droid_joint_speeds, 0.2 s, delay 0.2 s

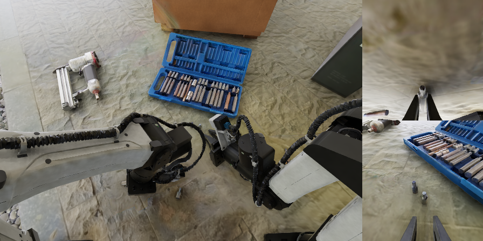R joints 35 109 15 71 1 1, 304 -99 23, 76 51 -40, 56 -83 0, 21. L joints -55 109 66 -64 -9 28, 171 115 15, -4 33 -94, -99 -10 1, 10. Camera 54 -5 549, 50 -2 -87, -3 -100 0

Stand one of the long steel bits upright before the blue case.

[-0.37, -1.16, 0.14, -1.75, -0.04, -0.01, 0.61, 0.23, -0.86, -0.87, 1.94, 0.12, -0.39, 1.00]
